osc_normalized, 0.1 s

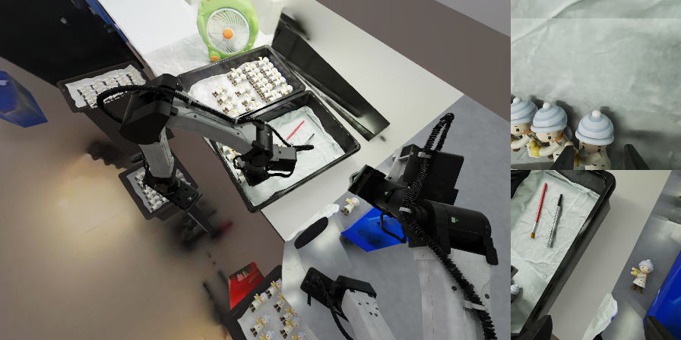R 237 -207 226, 51 30 -81, 10 -95 -29, 70. L 176 95 48, 10 21 -97, -44 -87 -23, 38. Camera -84 -90 721, 38 24 -90, 54 -84 0

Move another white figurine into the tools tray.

[0.000, 0.000, 0.000, 0.000, 0.000, 0.000, -0.49, 0.003, 0.002, -0.013, 0.003, 0.002, 0.000, 0.16]
